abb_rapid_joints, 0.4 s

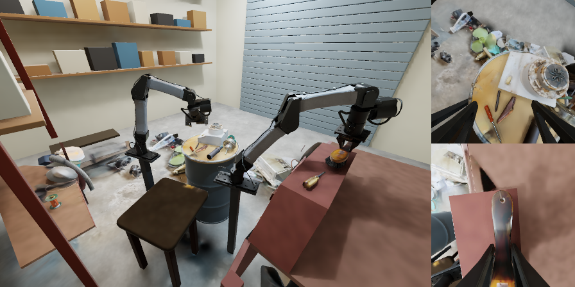R joints -72 125 138 -91 -11 -47, 170 -717 215, 26 -11 -96, -42 -91 -1, 30. L joints -61 99 80 -62 -36 -84, 258 49 152, 58 19 -79, 40 -91 8, 91. Camera -638 -481 592, 79 36 -49, 42 -91 0
T_ROB_R: MoveAbsJ [-72.1,125.3,138.4,-91.4,-11.4,-46.7], vmax, fine, tool0;
T_ROB_R: g_MoveTo 29.7;
T_ROB_L: MoveAbsJ [-61.4,99.0,79.9,-62.2,-36.4,-84.1], vmax, fine, tool0;
T_ROB_L: g_MoveTo 91.4;

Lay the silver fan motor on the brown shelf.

T_ROB_R: MoveAbsJ [-72.2,125.5,138.0,-91.6,-11.5,-46.9], vmax, fine, tool0;
T_ROB_R: g_MoveTo 0.0;
T_ROB_L: MoveAbsJ [-65.0,111.1,93.5,-64.6,-37.2,-77.2], vmax, fine, tool0;
T_ROB_L: g_MoveTo 92.0;
